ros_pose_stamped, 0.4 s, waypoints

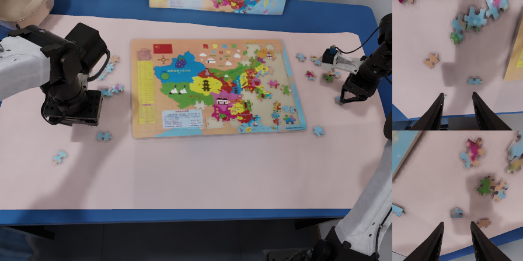R 422 -514 39, -1 0 -100, 79 -62 -1, 48. L 324 160 53, -1 -1 -100, -8 -100 1, 51. Camera 15 0 700, 41 -13 -90, -5 -99 12
right_pose: {position: {x: 0.4218, y: -0.5143, z: 0.0388}, orientation: {x: -0.899, y: -0.439, z: 0.004, w: 0.002}}
right_gripper: {position: 0.0483}
left_pose: {position: {x: 0.3244, y: 0.1595, z: 0.0535}, orientation: {x: 0.999, y: -0.041, z: -0.004, w: 0.003}}
left_gripper: {position: 0.0508}

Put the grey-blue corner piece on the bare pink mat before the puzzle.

right_pose: {position: {x: 0.4221, y: -0.5091, z: 0.0364}, orientation: {x: -0.899, y: -0.438, z: 0.002, w: 0.001}}
right_gripper: {position: 0.0473}
left_gripper: {position: 0.0500}
